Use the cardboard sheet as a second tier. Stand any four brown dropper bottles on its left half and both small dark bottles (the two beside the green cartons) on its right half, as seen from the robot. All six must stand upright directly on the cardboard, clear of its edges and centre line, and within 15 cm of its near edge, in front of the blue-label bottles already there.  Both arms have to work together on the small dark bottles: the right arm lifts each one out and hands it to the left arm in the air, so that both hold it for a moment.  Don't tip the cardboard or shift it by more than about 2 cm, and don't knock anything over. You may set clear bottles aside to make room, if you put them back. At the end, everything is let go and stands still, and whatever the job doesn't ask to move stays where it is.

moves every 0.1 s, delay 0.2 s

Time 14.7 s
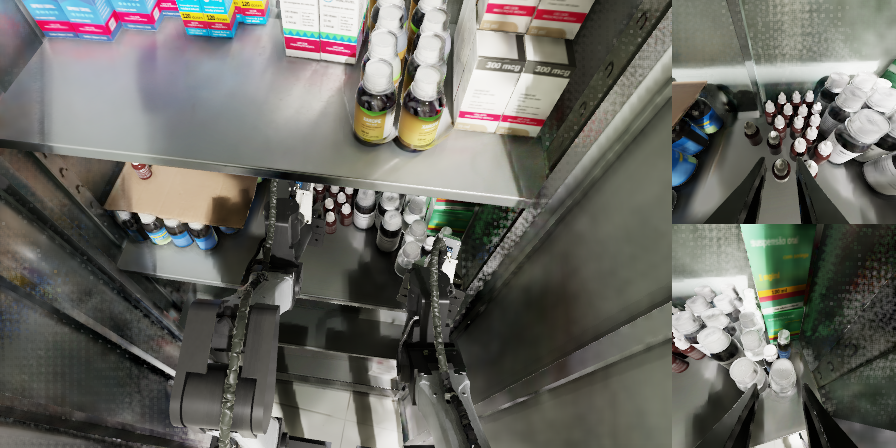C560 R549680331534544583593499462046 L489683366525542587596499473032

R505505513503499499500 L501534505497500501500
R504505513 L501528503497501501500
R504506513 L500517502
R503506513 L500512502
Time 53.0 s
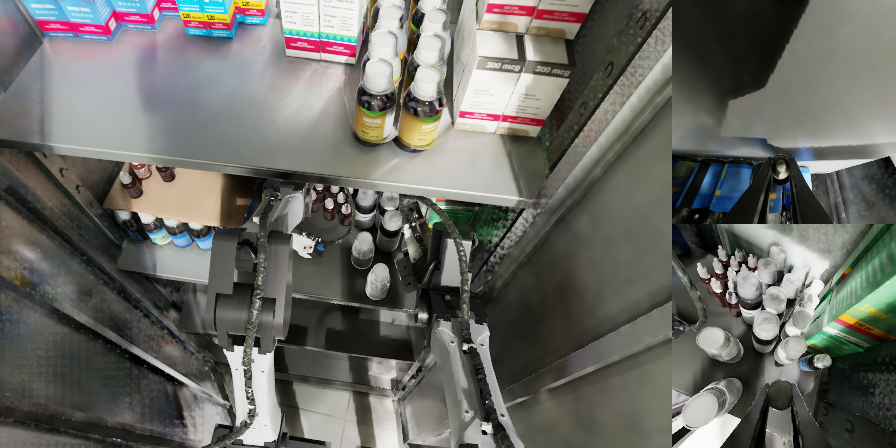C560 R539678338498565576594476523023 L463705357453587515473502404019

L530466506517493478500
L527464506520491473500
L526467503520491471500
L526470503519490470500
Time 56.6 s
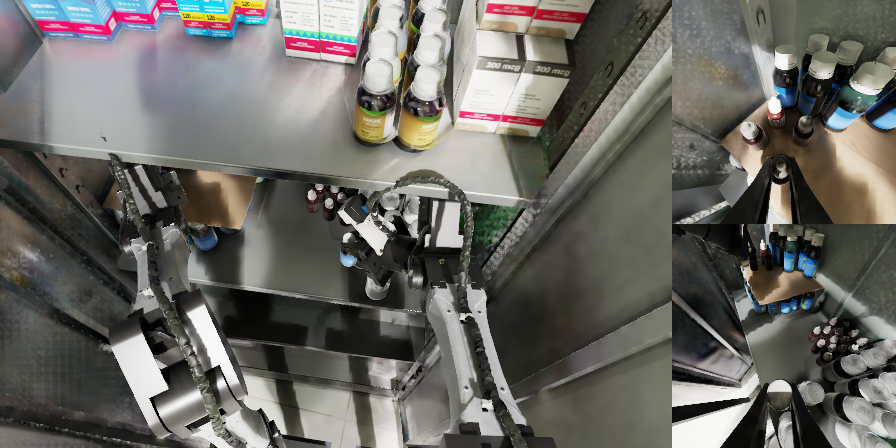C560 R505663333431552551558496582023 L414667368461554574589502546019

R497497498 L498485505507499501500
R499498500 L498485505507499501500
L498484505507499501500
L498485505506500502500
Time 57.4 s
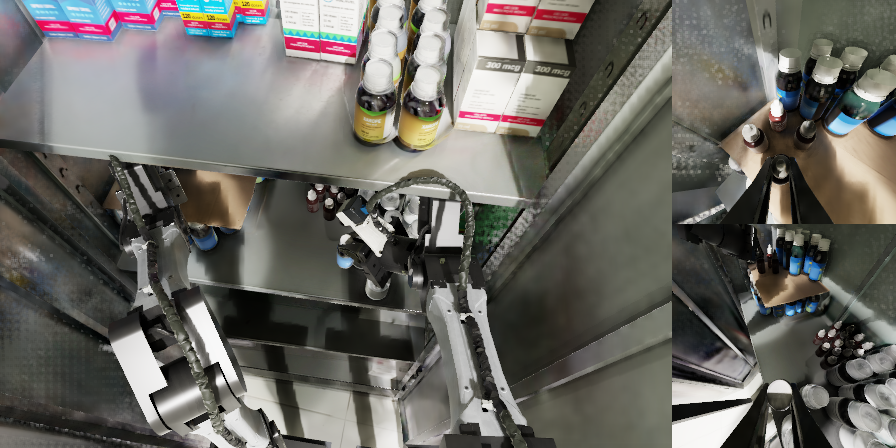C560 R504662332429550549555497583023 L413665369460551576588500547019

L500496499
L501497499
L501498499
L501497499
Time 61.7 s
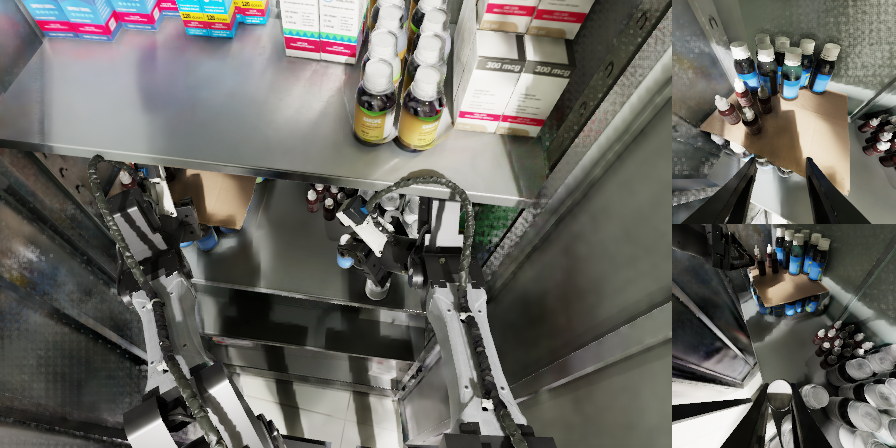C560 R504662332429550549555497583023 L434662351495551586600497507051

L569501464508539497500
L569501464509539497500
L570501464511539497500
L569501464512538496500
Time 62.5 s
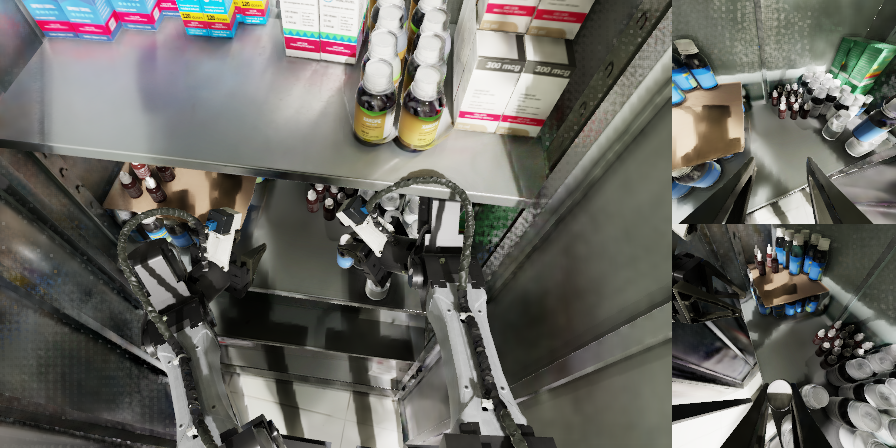C560 R504662332429550549555497583023 L466666334551539577585494447052

L561496476518531496500
L554498482514525496500
L545500487510519496500
L531501491506513497500
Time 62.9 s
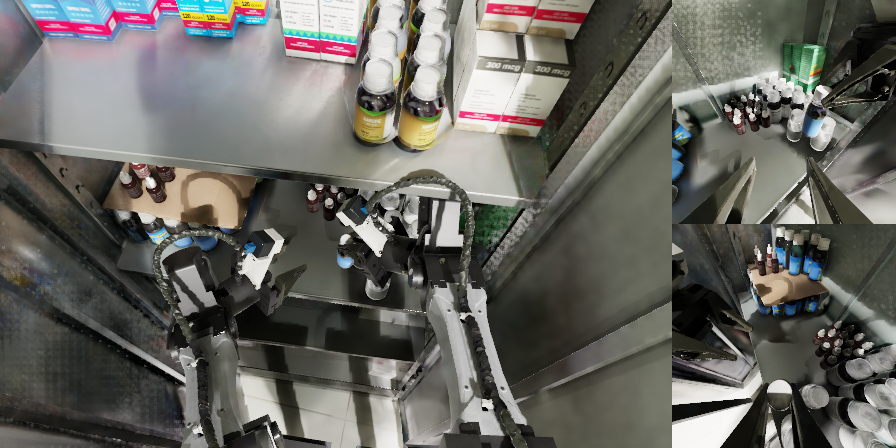C560 R504662332429550549555497583023 L486669327576527559562500421052

L522503492503509497500
L513501493502505497500
L509501493501504497500
L506500493501503498500
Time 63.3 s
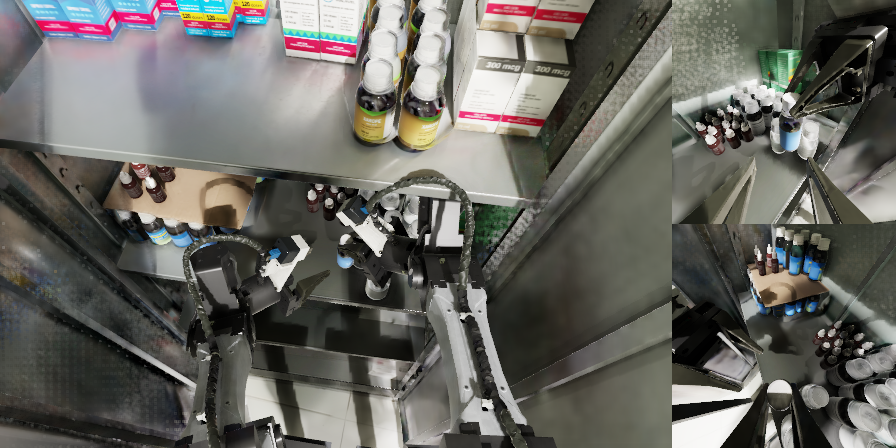C560 R504662332429550549555497583023 L493670327581524553555502416052

L505500494501503498500
L505501493500503498500
L505501493500503498500
L505501493500503499500
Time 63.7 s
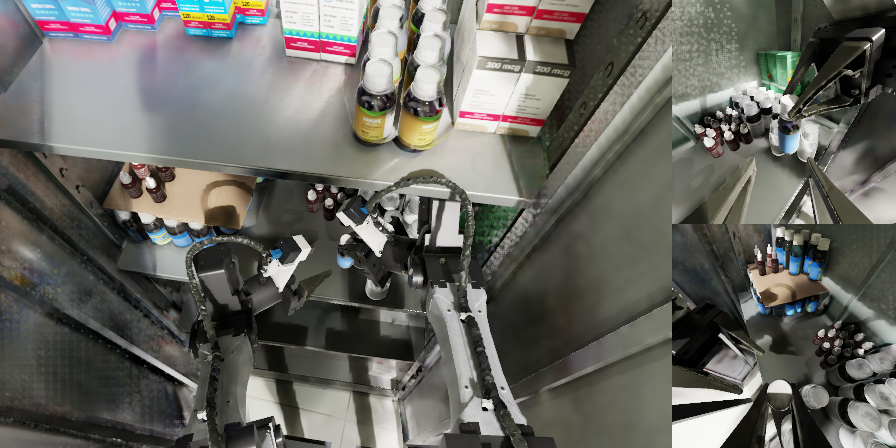C560 R504662332429550549555497583023 L494670327581523554555502416052

L504499495501503499500
L503498496
L501499498
hold
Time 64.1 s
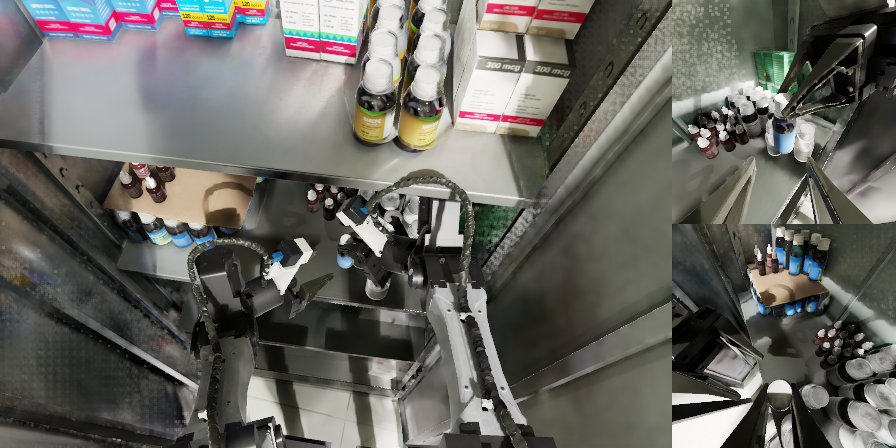C560 R504662332429550549555497583023 L495670326583523552553501415052

hold
hold
hold
L505497510503497501500
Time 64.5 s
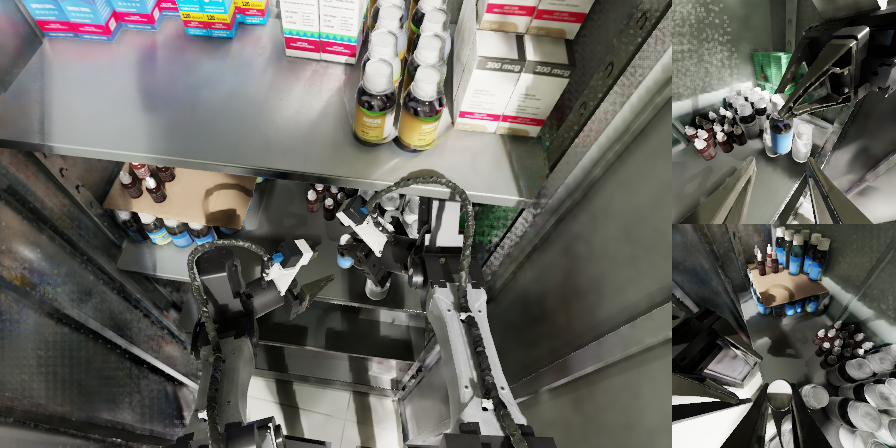C560 R504662332429550549555497583023 L495670325583522551552501415052

L510495520505494501500
L520501522503495500500
L523510522499496500500
L519513518496496499500
L513511515496496500500
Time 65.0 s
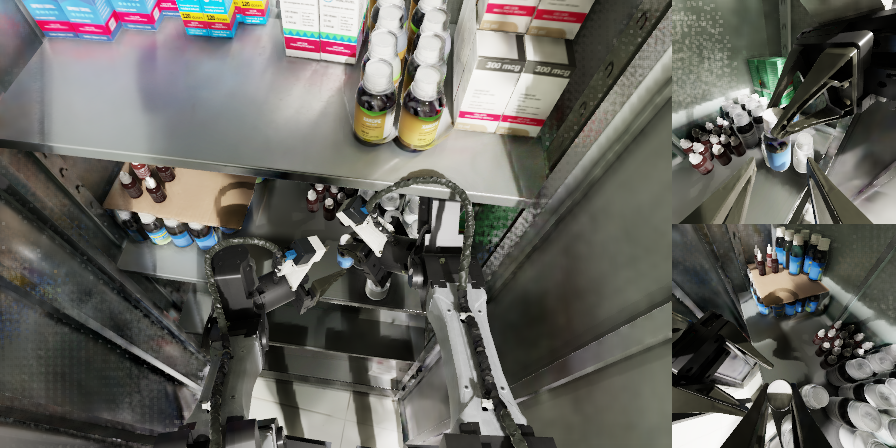C560 R504662332429550549555497583023 L501669328584520550550505413052

L504506512498495500500
L499504510499495500500
L497503509499495500494
L497504508498496501494
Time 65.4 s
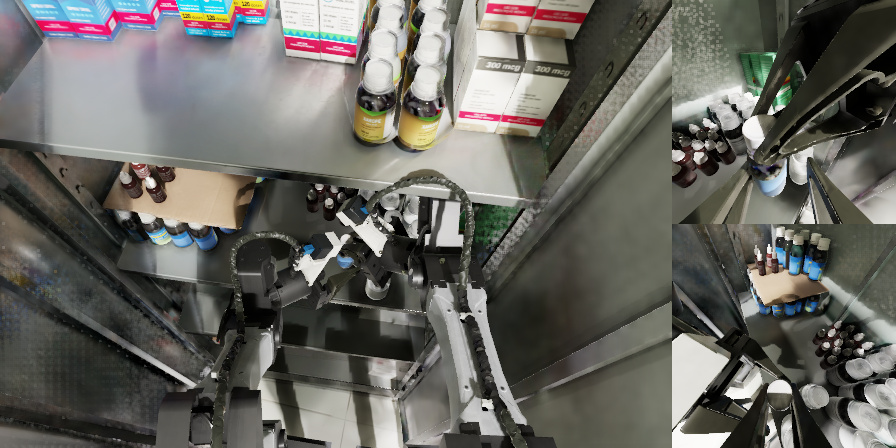C560 R504662332429550549555497583023 L507672330585521548549503413052

L497506507497496501488
L497506506497496501488
L498505505497497500488
L499503503498499500488
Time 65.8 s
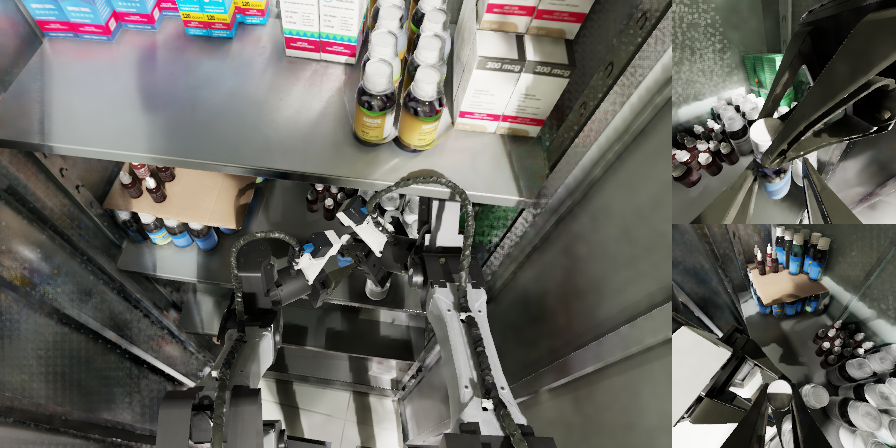C560 R504662332429551549555497583023 L506672331584521551551504414037

L500502501498500500488
R499498500 L500500500499500500488
R499498500 L500500500499500500488
R499498500 L500500500499500500494
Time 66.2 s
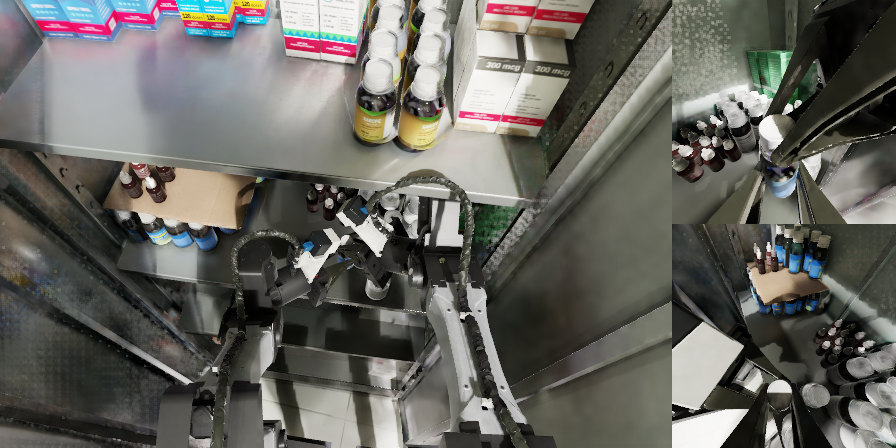C560 R504663332429551549555497583023 L506673332583521552552503415030

R500498500 L500500500499500500494
L500500500499500500494
L500500499499500500504
hold
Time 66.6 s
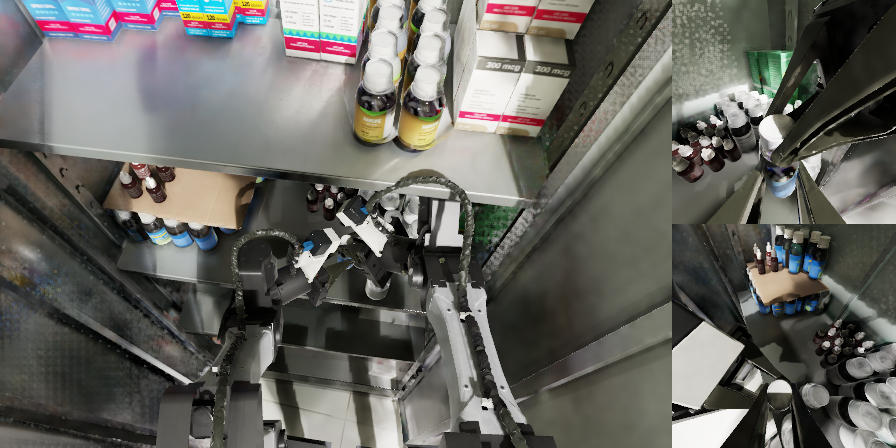C560 R504663332429551549555497583023 L506673332583522551552502415029

hold
hold
hold
hold
R499498499
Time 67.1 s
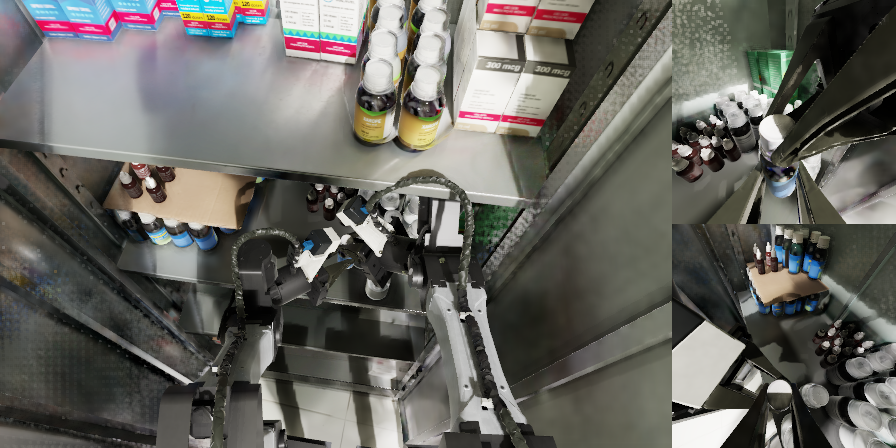C560 R504663332429551549556497583023 L506673332583522551552502415029

R499498499
R499498499
hold
hold
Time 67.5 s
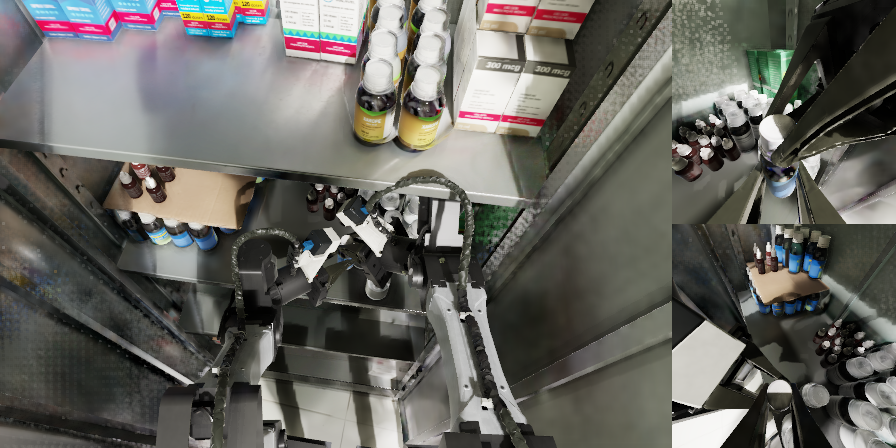C560 R504663332429551549556497583023 L506673332583522551552501415029

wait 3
R500498500500500500522
R500498500500500500522
R500500500500500500514
R501504500 L500498501
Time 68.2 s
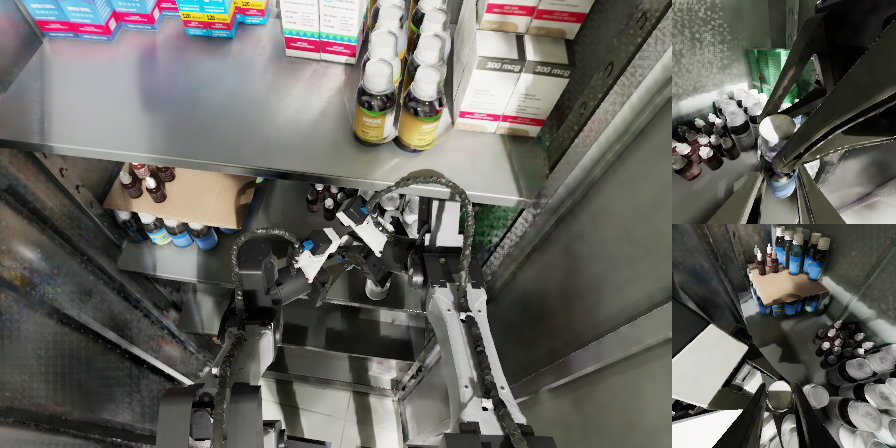C560 R504662332429550549555497583037 L506673332583523551552500415029

R502505500 L500497501
R502506500497501499500 L500497502
R510502497497503499500 L495497504503501500500
R519499494496504499500 L489498506503502500500
R527499499496511498500 L478498515503498500500
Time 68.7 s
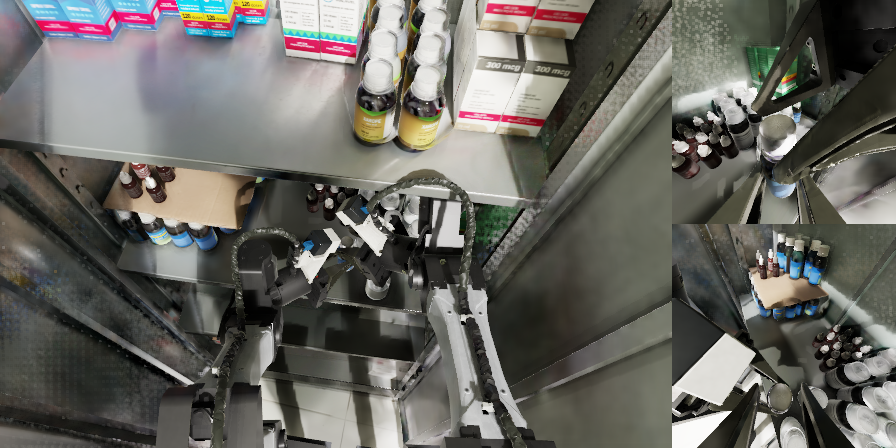C560 R504661332428549549555496584043 L506673332583523551552500415029

R532498505498516497500 L468497524503495500500
R532501509498520497500 L452494537502484500500
R534508512497524496500 L440493545500476500500
R535514513496526497500 L436489548500469500500
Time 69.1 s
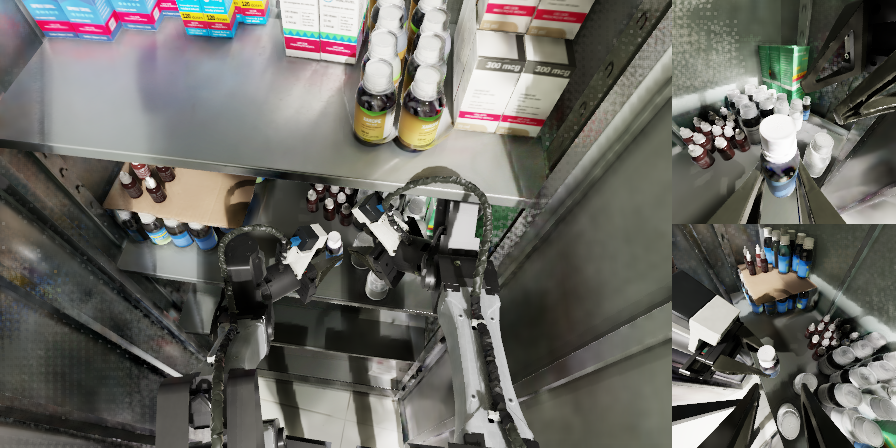C560 R512659333435551557564496577043 L497674337579523557559500419029

R535516514496527497500 L437484550501466500500
R536512515497528497500 L440480549502464500500
R536508516499528496500 L440478549503463500500
R537506516500528496500 L440479547503462500500
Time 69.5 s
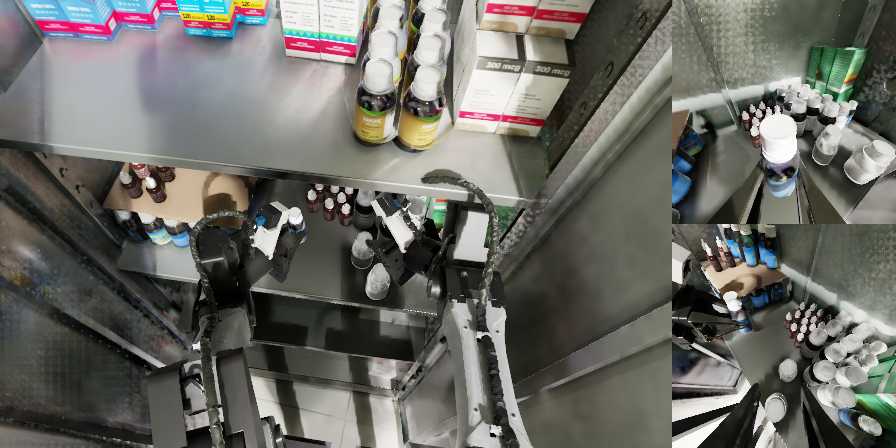C560 R521663337451555568580497560043 L480672349558524578581499441029

R537506515501528497500 L439480546503461499500
R538506514501528497500 L438482544503460499500
R538506513502529498500 L438483542503460500500
R539504513503529498500 L443485539504463500500
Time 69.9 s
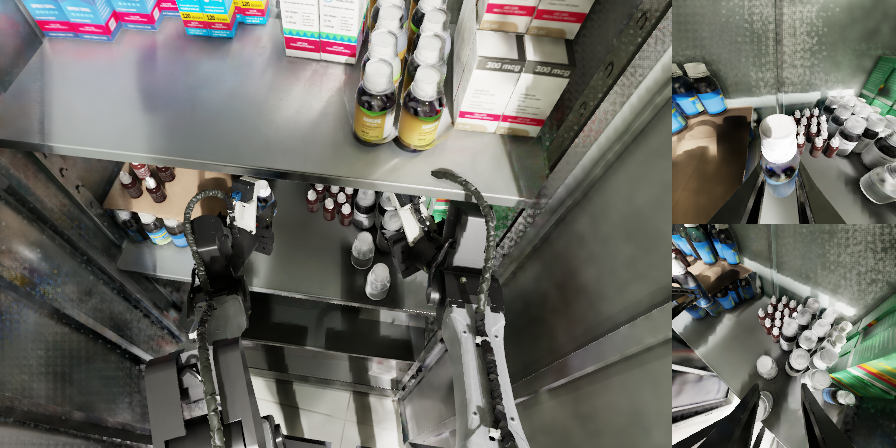C560 R528664341467556576590495543043 L467669359531524592595499468029

R539504513504529499500 L449487536504466500500
R539503513505529499500 L458490531504472500500
R539504513506529499500 L463490527505476501500
R539507512506529500500 L474493521506483501500
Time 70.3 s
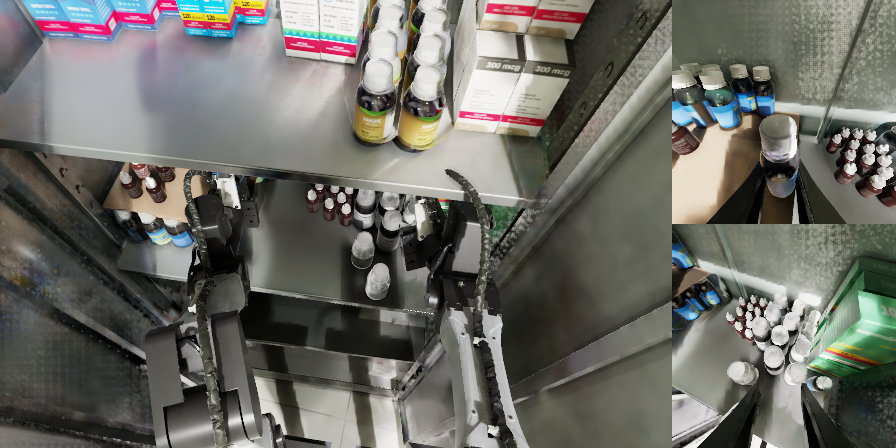C560 R537665345487555583598493520043 L453668370500525597600499501029

R539511512506530501500 L482497517506489501500
R537514509506529503500 L489502511505493501500
R536515507507529504500 L492503509505496501500
R531519504507525504500 L494502507505497501500
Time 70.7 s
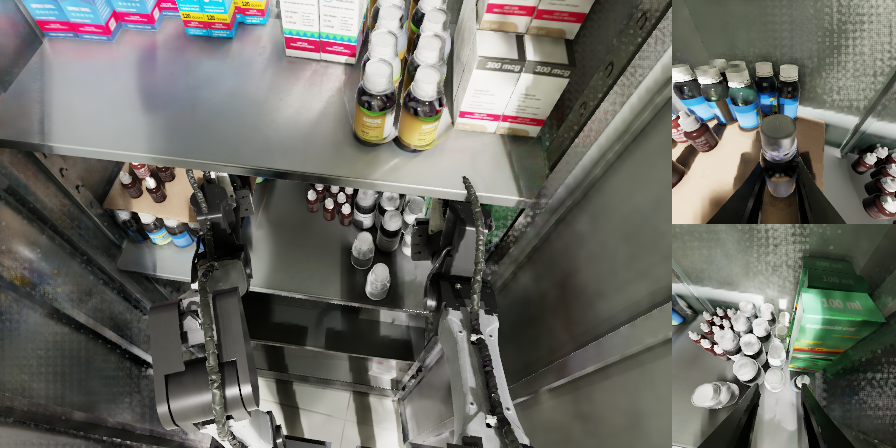C560 R547666348508551586600494495043 L447670374485525596599500516029

R527522502507522504500 L496504505504498501500
R520526500504516503500 L496503504503498501500
R516526500501512501500 L497502503
R512517501501509500500 L497500503
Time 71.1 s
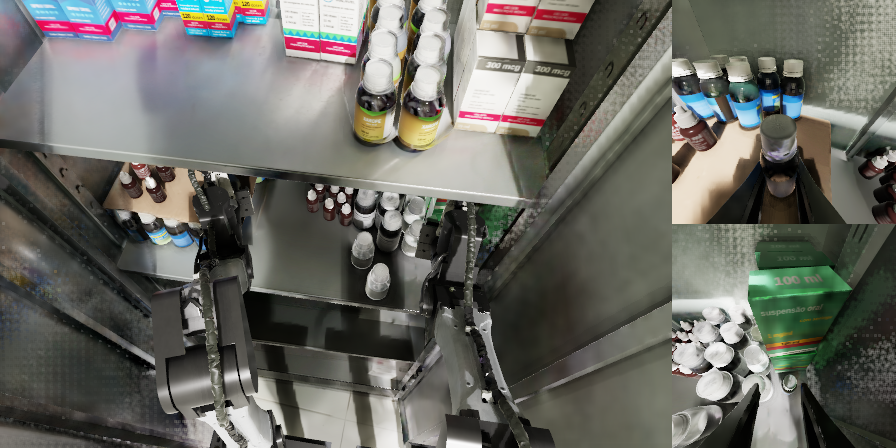C560 R554673349524548584596499473043 L446673375483523596598500517029

R510510501501507499500 L497499502
R508506499501505499500 L497500502
R507505499501504499500 L497500502
R506507498500504499500 L498501502501499500528
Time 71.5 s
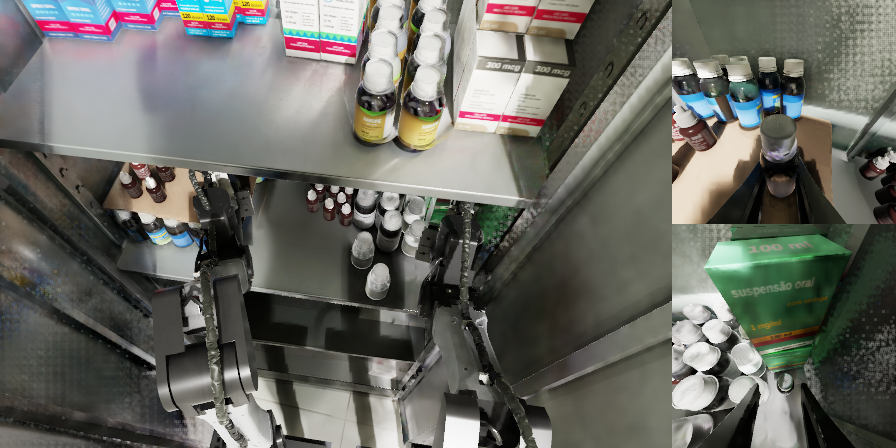C560 R556676349527548583595500469043 L446672376483523596598500518029

R506507498500504499500 L498500501501499500528
R505507498499504499500 L499500501500500500517
R504505499 L499503500
R502502499 L500504500
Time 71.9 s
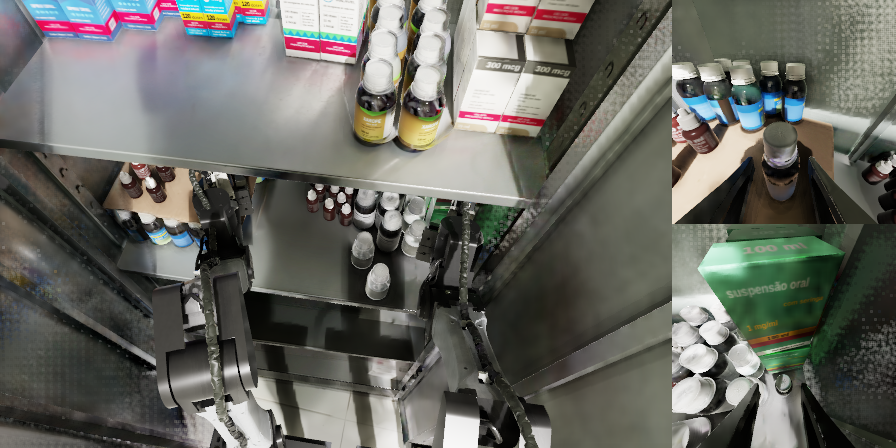C560 R557677349529548583595500468043 L445672376482520596598500519056

L500504500
L500504500
L500504500
L500503500
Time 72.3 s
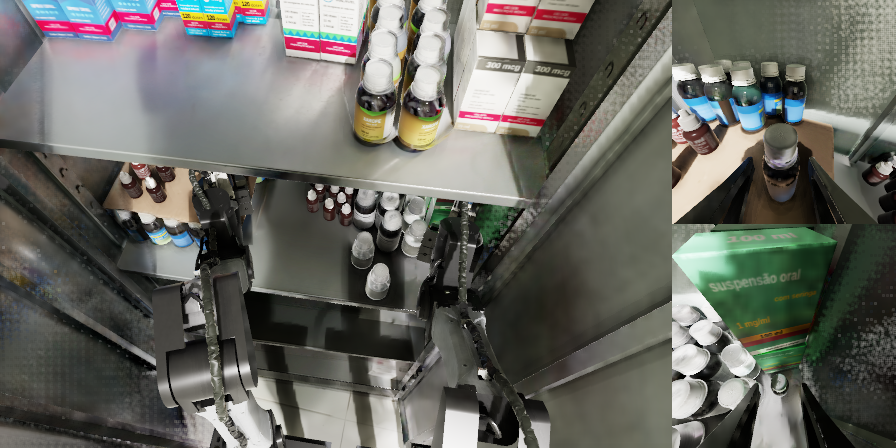C560 R558678349531548582594499465043 L445672376482520596598500519056

L500502500
hold
hold
hold
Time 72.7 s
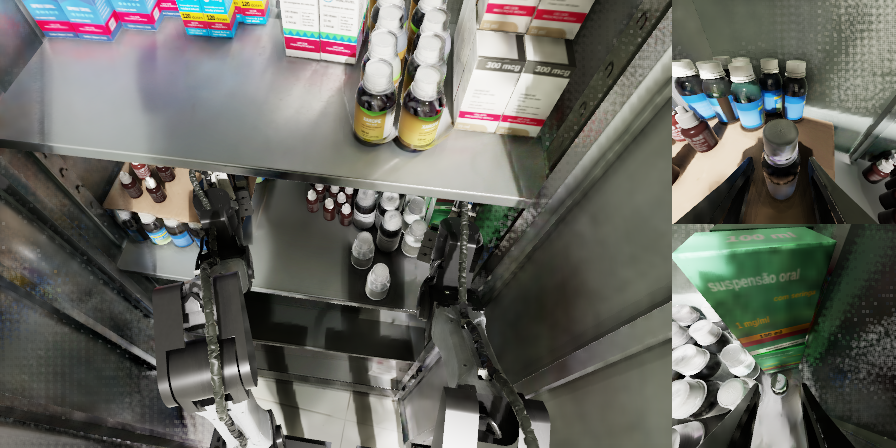C560 R558678349531548582594499465043 L445673376482522596598500519056

L499498501
L499497501
L500497501
L500498501
hold
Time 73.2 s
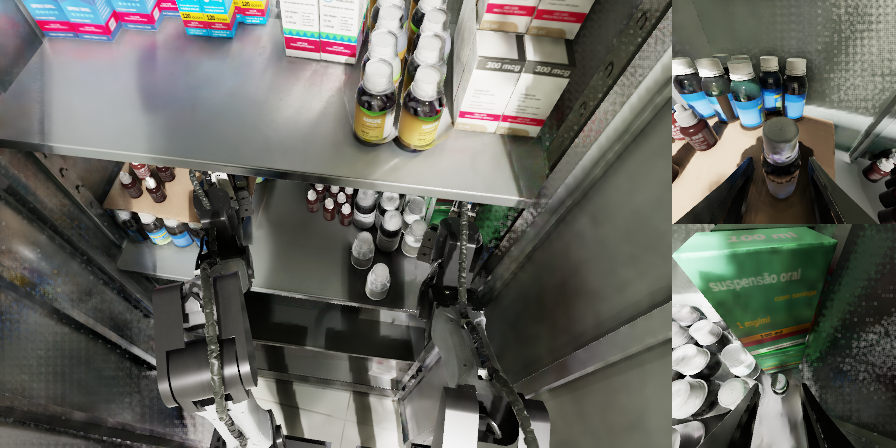C560 R558678349531548582594499465043 L445673376482522596598500519056

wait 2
R502504506502499501500
R504508511504499501500
R505516513504499501500
R506520512503499501500
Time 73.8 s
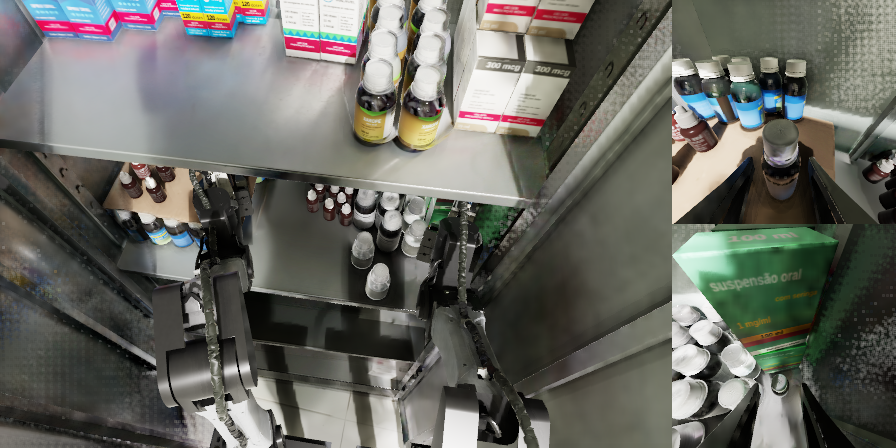C560 R558678350531547582594499465043 L445673376482522596598500519056

R506519511502500500500
R507516510
R507513507502500500500
R507511504501500500500
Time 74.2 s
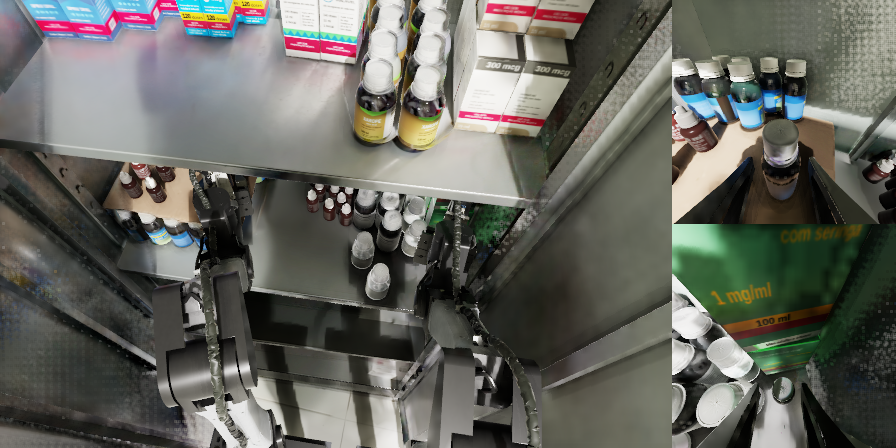C560 R557687352529549582594500467043 L445673376482522596598500519056

R506504503
R505500503
R505499502
R505499501
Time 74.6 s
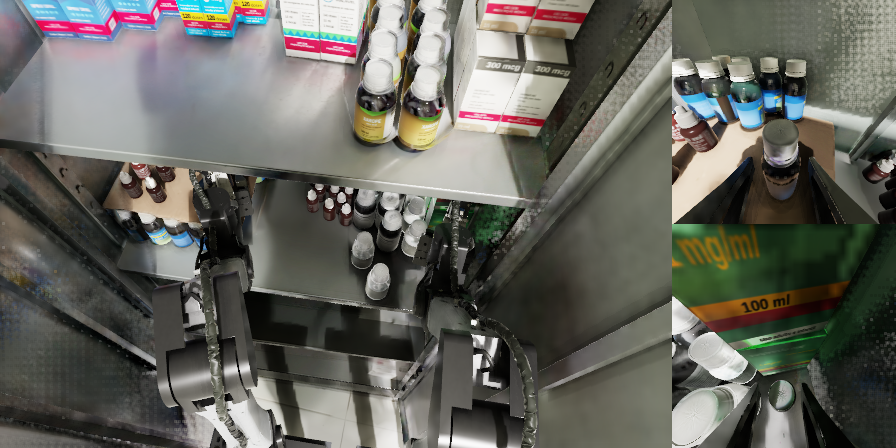C560 R558691353529549582594500467043 L445673376482522596598500519056

R504500501501501500494
R504500501501501500494
R504501501500501500488
R503501500500500500488
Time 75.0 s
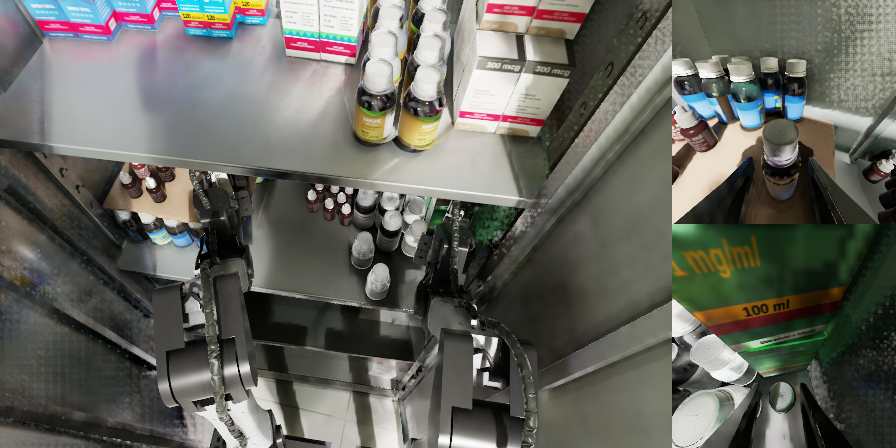C560 R558690354529548583594501467038 L445673376482522596598500519056

R502500500500500500488
R500499501500500500488
R500499501500500500488
R500499501500500500488
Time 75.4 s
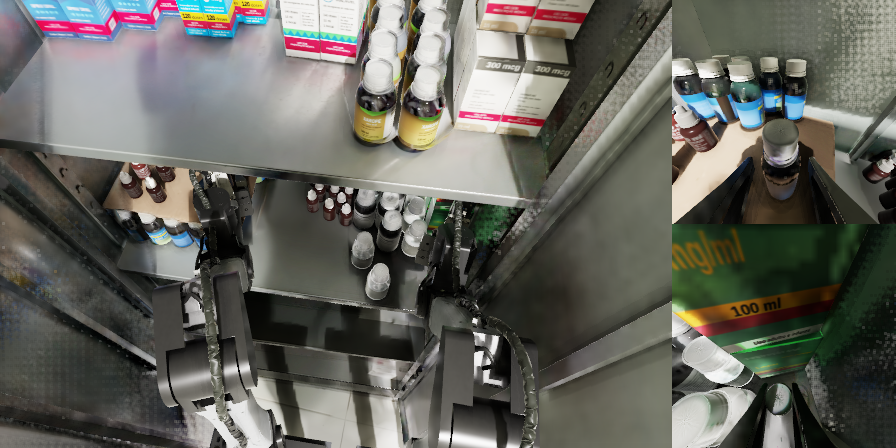C560 R559691354529549582594501466023 L445673376482522596598500519056

R500499501500500500494
R500499501500500500494
R500499501500500500494
R500499501500500500504
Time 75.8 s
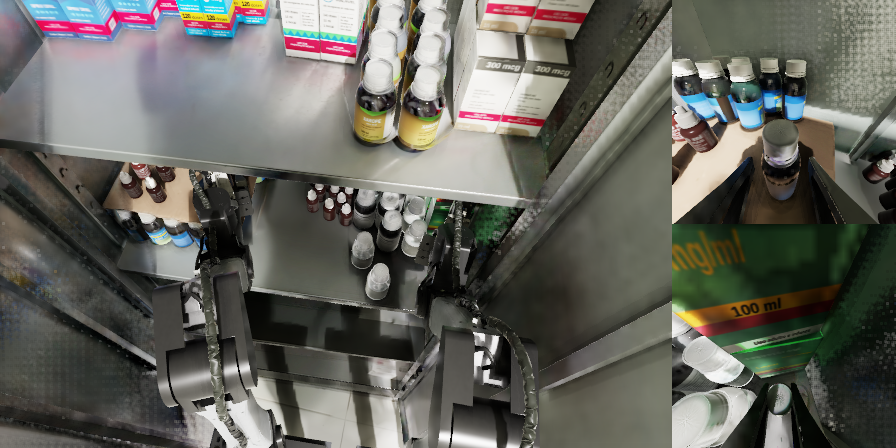C560 R559691354529549582594501466023 L445673376482522596598500519056

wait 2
R501495498498502499500
R502490495496503498500
R505482490495508495500
R509474485494512491500
R503463483496513489500
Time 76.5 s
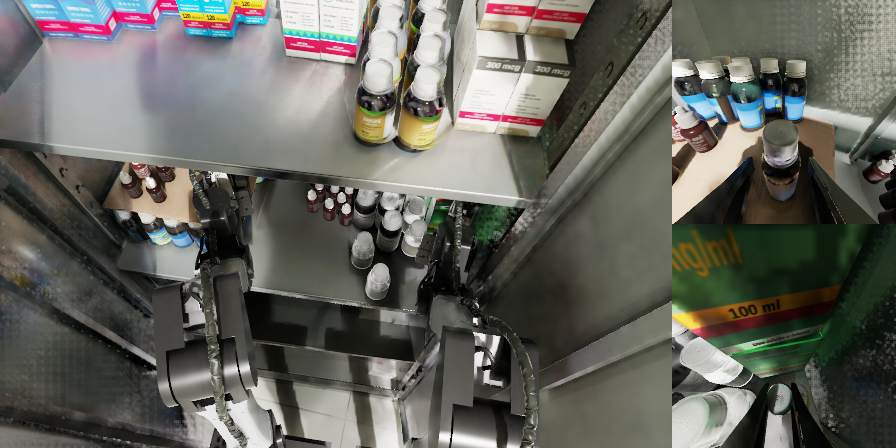C560 R560691353530551581594500465023 L445673376482522596598500519056

R498455484498513488500
R490454482499508492500 L502499490
R485457480499504495500 L505497481499501500500
R475460478500496501500 L510497469497504500500
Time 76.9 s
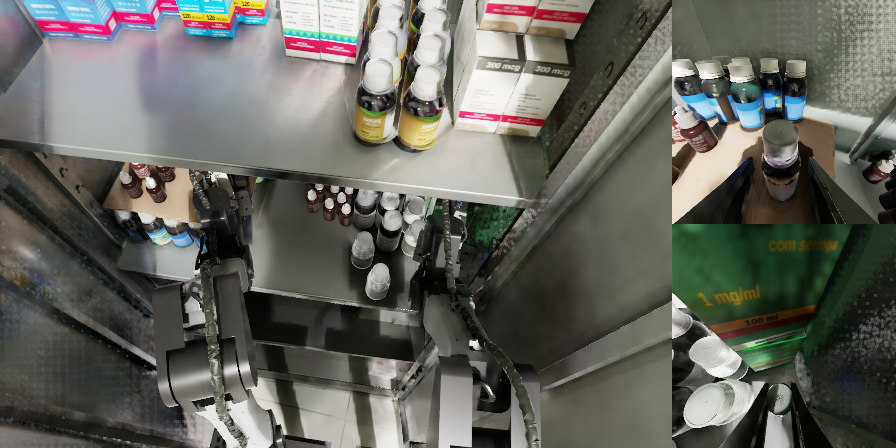C560 R558682349542552574590488458023 L445673376482522596598500519056

R466460479500488505500 L514493461496507500500
R458459482502480507500 L524490453495515500500
R453459485504474508500 L532495448492522499500
R449463488505469507500 L537500444491528500500
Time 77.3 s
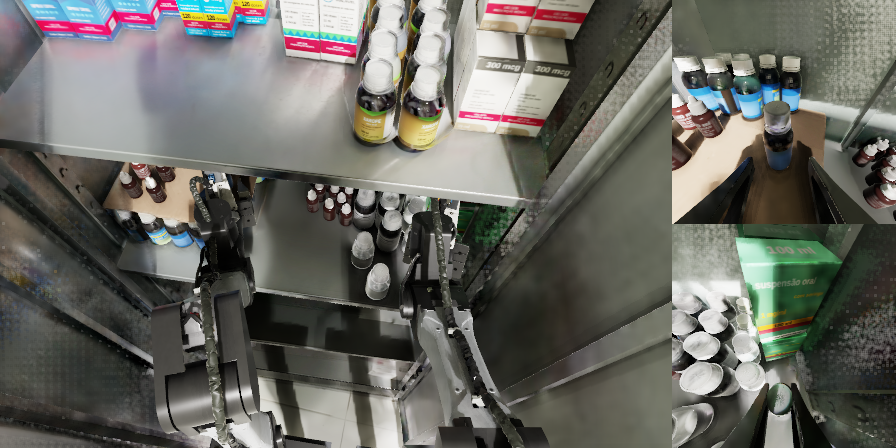C560 R551672344537553577592489463023 L448671368485523596599500515056

R448467489506466505500 L542503443490533501500
R448471491507464504500 L546507445491536502500
R448472492508463503500 L549511446491538502500
R449476493508462502500 L550514448492539501500
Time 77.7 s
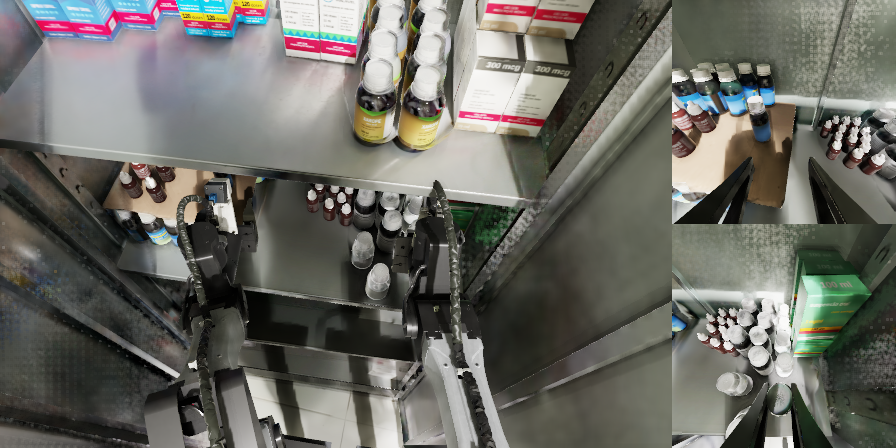C560 R538663340511552585599498489023 L456665354507526596600502492056

R451479492508461501500 L551515448493539500500
R452482491508461499500 L551514448495539498500
R455485490508461499500 L551512448497538497500
R457491489507462498500 L551510450499538496500
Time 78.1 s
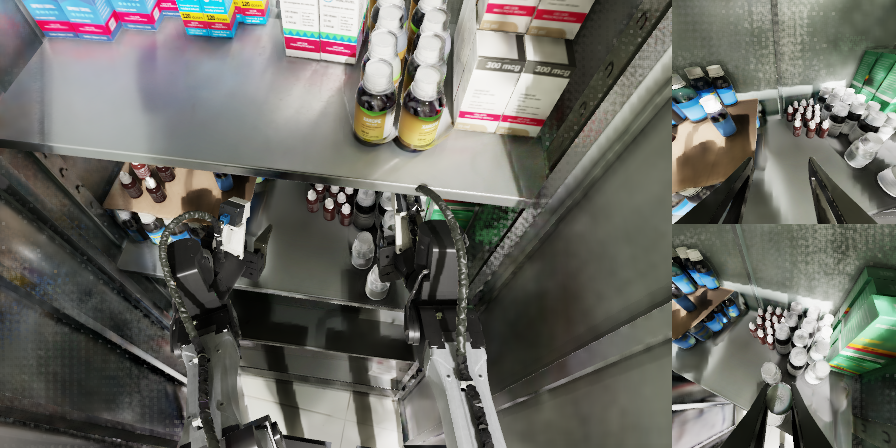C560 R524660337478549585597502524023 L467664342537529588591504460056

R460498488505462497500 L550508451501537495500
R464502487503463497500 L548506458503533494500
R468502487502464497500 L547504465504530493500
R473500489502468498500 L543507475502524493500
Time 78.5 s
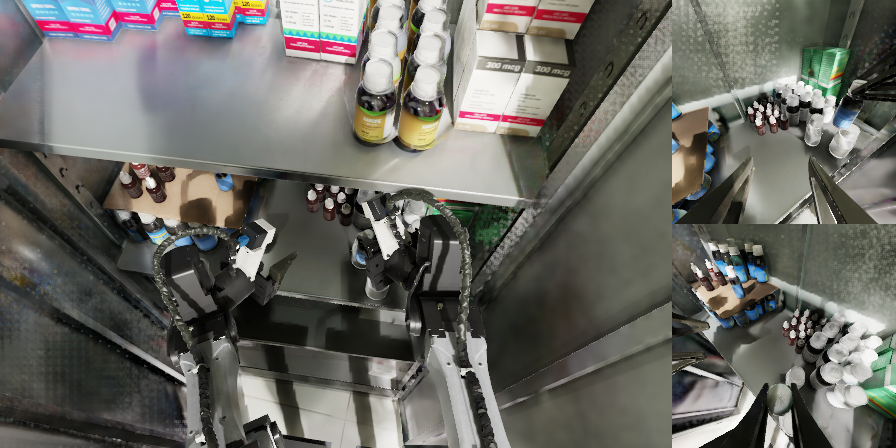C560 R511661334448548571581500559023 L480665331567527569571505430056

R476498491502472498500 L540511482499519494500
R481496493502479499500 L530511486498512495500
R485494495502484500500 L522509488497508496500
R489493494502489501500 L514505490497505496500
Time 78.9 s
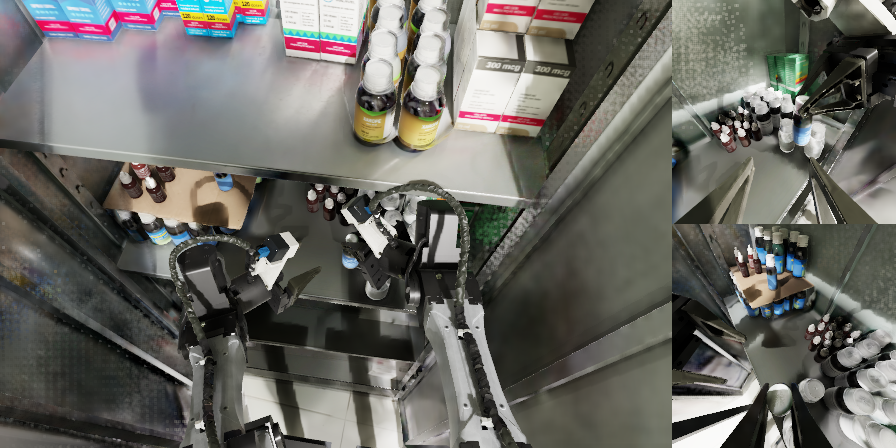C560 R506663334434550557565498576023 L490667328579523556557504418056

R492493494502492502500 L509504491497504497500
R494493494501495502500 L506505491496503497500
R495493494501496502500 L505506491496503497500
R495493495501496502500 L505506491496503497500
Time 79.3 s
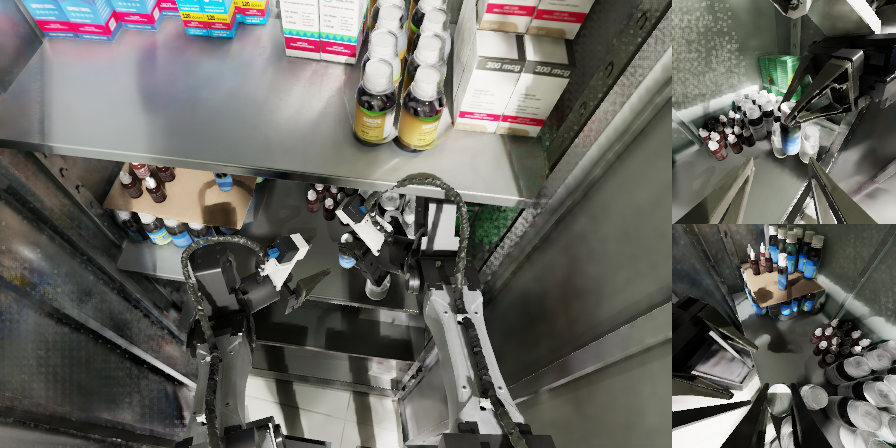C560 R504663334431550552558497581023 L493667327581522554554505416056

R495493496501496502500 L505506490496503497500
R496493497501497502500 L505505491497502498500
R497495498 L504503493498502498500
R499497498 L503500496
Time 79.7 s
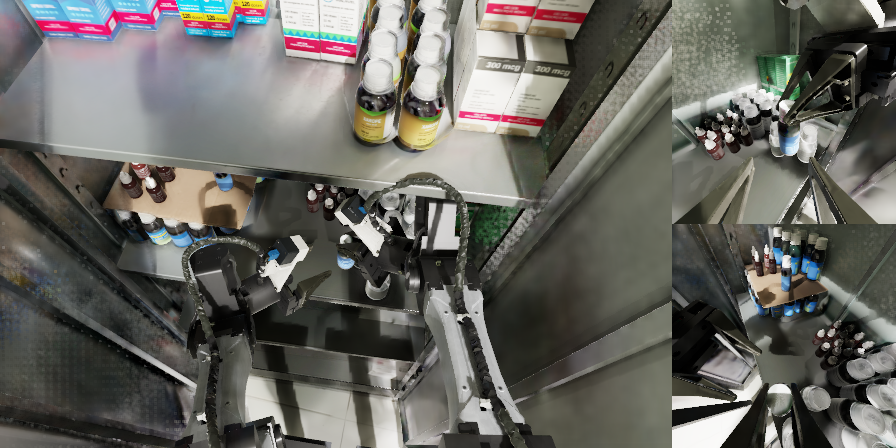C560 R503662333429549550556498583023 L494669326582522552553502415056

R499499499 L501498498
R500499499 L500498499
hold
hold
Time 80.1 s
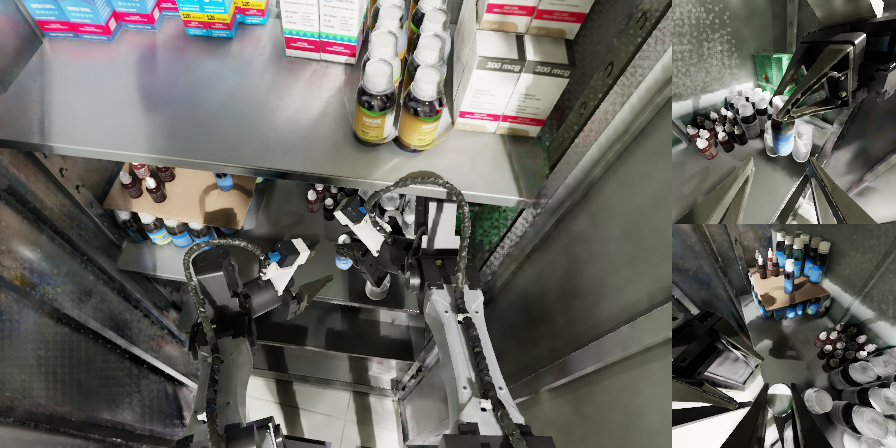C560 R503662332428549549555498583023 L494669325583521551552500415056

hold
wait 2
L506500510501497501500
L512498520502494501500
L520503521501495501500
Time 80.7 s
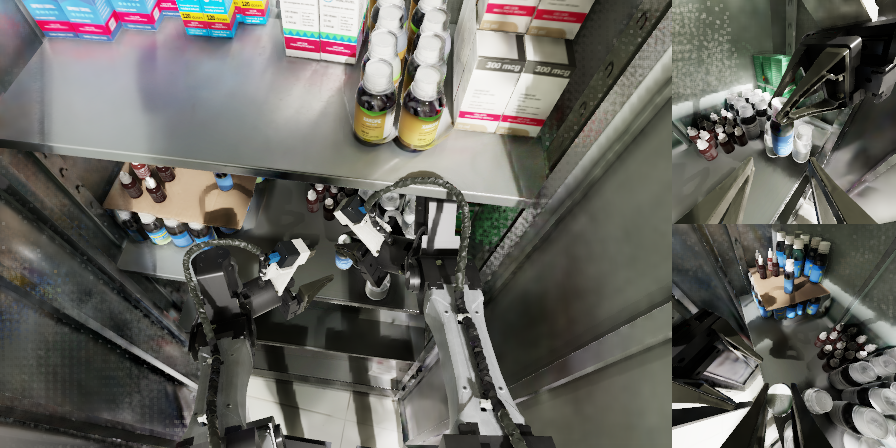C560 R503662332428549549555498583023 L495669325584521551552500414056

L522509521500496501500
L518511517499496501500
L513509515499497501500
L504504513501496501500
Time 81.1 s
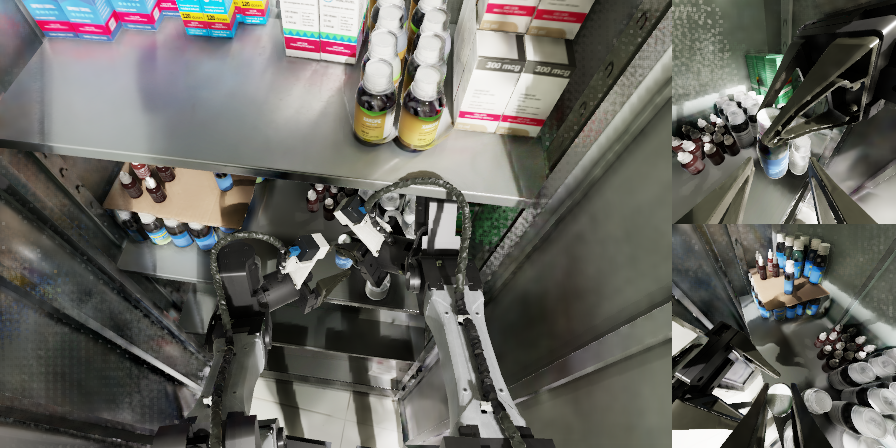C560 R503661332428548549555498583023 L504671328585522548549499413056

L499502511501496501500
L497500510502496501494
L498500508501496501494
L498500508501496501488
